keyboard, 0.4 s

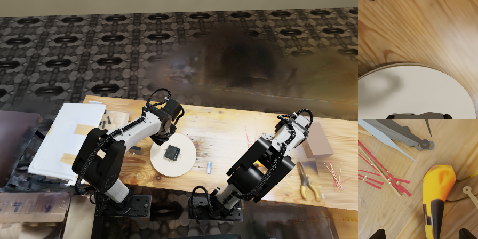R 361 793 314, 1 99 10, 40 9 -91, 62. L -59 806 401, -2 97 25, 72 -16 68, 40. Camera 881, 1 86 52, 100 -1 0

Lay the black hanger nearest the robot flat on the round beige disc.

R> a3 f37 s10 k5 j6 x1 L> d2 f26 s2 k5 j3 x40
